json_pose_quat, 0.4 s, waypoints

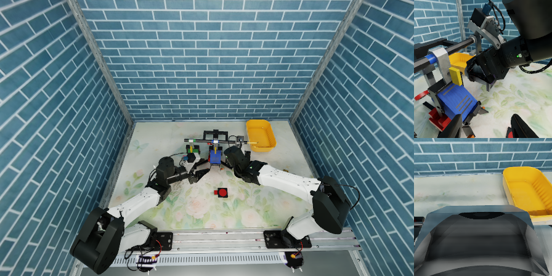R 359 -103 172, 86 -9 -50, -9 -100 3, 67. L 264 59 206, 40 -91 -13, -91 -41 0, 54. Camera -127 61 877, 64 -2 -77, -2 -100 1
{"right": {"position": [0.359, -0.103, 0.172], "rotation": [0.035, 0.866, -0.029, 0.498], "gripper": 0.067}, "left": {"position": [0.264, 0.059, 0.206], "rotation": [0.360, 0.630, -0.409, 0.554], "gripper": 0.054}}

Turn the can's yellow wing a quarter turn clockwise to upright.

{"right": {"position": [0.359, -0.103, 0.170], "gripper": 0.084}, "left": {"gripper": 0.055}}
